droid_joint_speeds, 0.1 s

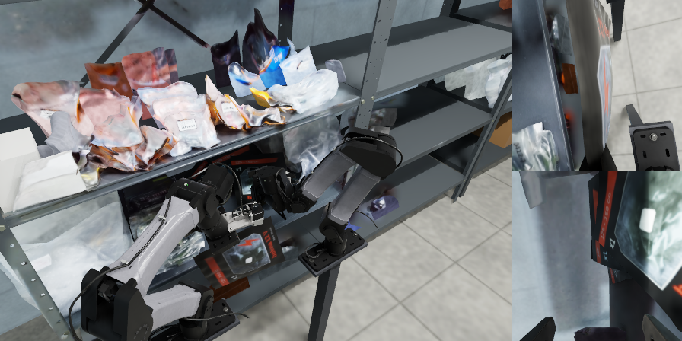R joints 39 71 12 39 44 103, 299 -134 118, 96 -12 -26, -26 2 -97, 72. L joints -59 44 51 -73 8 43, 69 82 163, 8 -39 -92, -97 18 -16, 3. Camera -467 357 856, 66 -43 -61, -55 -84 0

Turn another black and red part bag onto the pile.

[0.11, 0.58, -0.01, 0.11, 0.05, 0.06, 0.22, -0.07, -0.01, -0.01, 0.01, -0.03, -0.07, 1.00]
